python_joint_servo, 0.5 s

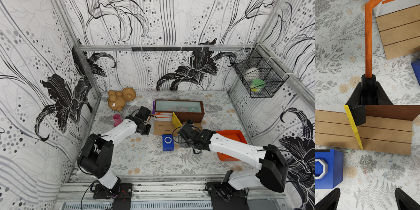R joints 51 79 54 -45 22 46, 236 -116 123, 50 1 -87, 2 -100 0, 85. L joints -28 92 62 -38 -3 -8, 326 148 96, 37 -11 -92, -33 -94 -2, 17. Camera -146 69 908, 64 -1 -77, -2 -100 0
right.servo_j([0.890, 1.378, 0.950, -0.793, 0.383, 0.795])
right.gripper.move(0.085)
left.servo_j([-0.491, 1.606, 1.075, -0.657, -0.052, -0.133])
left.gripper.move(0.017)

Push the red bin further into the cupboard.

right.gripper.move(0.086)
left.servo_j([-0.536, 1.538, 0.958, -0.640, -0.111, -0.333])
left.gripper.move(0.000)
